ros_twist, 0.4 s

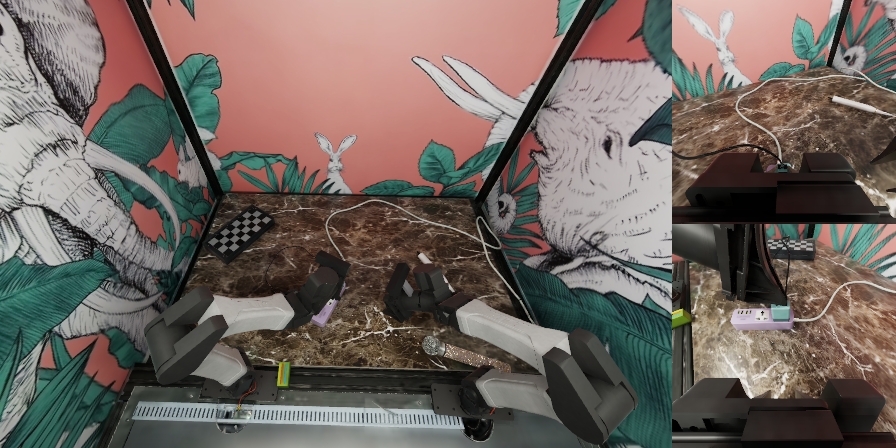R 223 -96 58, 31 69 -65, 91 -42 -2, 36. L 290 61 90, 83 -37 -42, -42 -91 -3, 12. Camera -134 48 852, 65 4 -76, 7 -100 1

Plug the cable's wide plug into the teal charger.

right_twist: {linear: {x: 0.000, y: 0.000, z: 0.000}, angular: {x: 0.00, y: 0.00, z: 0.00}}
right_gripper: {position: 0.036}
left_twist: {linear: {x: 0.012, y: -0.013, z: 0.003}, angular: {x: 0.09, y: 0.09, z: -0.01}}
left_gripper: {position: 0.000}
